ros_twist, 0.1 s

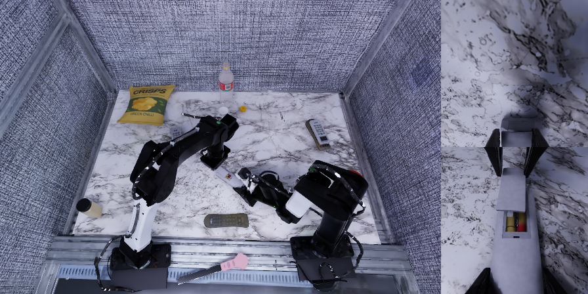R 242 -51 14, 56 66 -51, 76 -65 0, 44. L 314 38 47, -4 2 -100, 74 -67 -5, 25. Camera -100 20 882, 51 0 -86, -5 -100 -3

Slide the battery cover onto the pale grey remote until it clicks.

right_twist: {linear: {x: 0.000, y: 0.000, z: 0.000}, angular: {x: 0.00, y: 0.00, z: 0.00}}
right_gripper: {position: 0.020}
left_twist: {linear: {x: -0.001, y: 0.007, z: -0.024}, angular: {x: 0.03, y: 0.02, z: 0.02}}
left_gripper: {position: 0.012}
